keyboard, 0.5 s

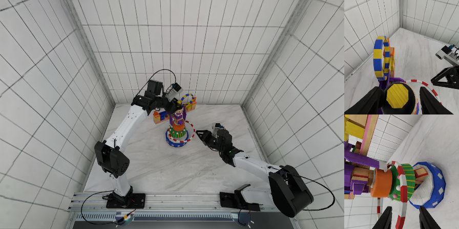R 167 727 464, -59 36 73, 49 87 -3, 35. L 37 540 537, 76 50 42, 48 0 -88, 49. Camera 893, 0 76 65, 100 0 0

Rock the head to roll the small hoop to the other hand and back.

R> x1 L> d1 f1 w1 x49
